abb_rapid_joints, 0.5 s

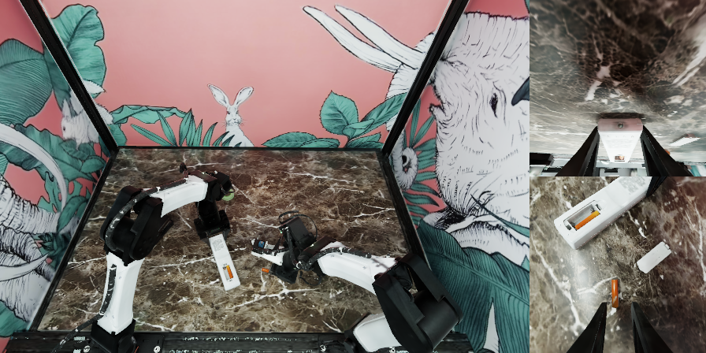R joints 35 82 36 -18 -17 -34, 214 -90 42, 16 47 -86, 95 -30 2, 29. L joints -28 126 92 -65 11 -51, 313 96 18, -24 -10 -97, 39 -92 0, 48. Camera -122 -56 882, 63 0 -77, 0 -100 1
T_ROB_R: MoveAbsJ [35.4,82.5,36.0,-17.9,-16.7,-33.9], vmax, fine, tool0;
T_ROB_R: g_MoveTo 29.5;
T_ROB_L: MoveAbsJ [-27.8,126.1,91.8,-64.7,11.0,-50.6], vmax, fine, tool0;
T_ROB_L: g_MoveTo 48.1;

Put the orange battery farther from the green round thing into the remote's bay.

T_ROB_R: MoveAbsJ [34.9,86.7,33.4,-13.3,-17.7,-35.5], vmax, fine, tool0;
T_ROB_R: g_MoveTo 30.4;
T_ROB_L: MoveAbsJ [-27.8,125.8,90.8,-63.3,9.6,-49.3], vmax, fine, tool0;
T_ROB_L: g_MoveTo 37.4;
